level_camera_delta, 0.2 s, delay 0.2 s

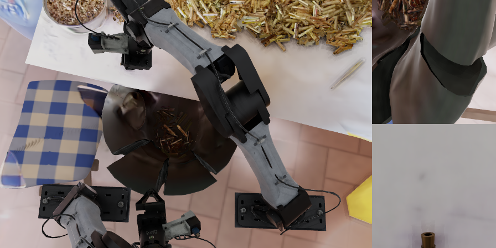R -144 840 368, -39 92 -2, -1 1 100, 35. L -85 924 5, -7 71 70, 4 71 -71, 91. Camera 854, 0 97 23, 100 0 0

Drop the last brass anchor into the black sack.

R501502499500499499465 L500500500500500500501
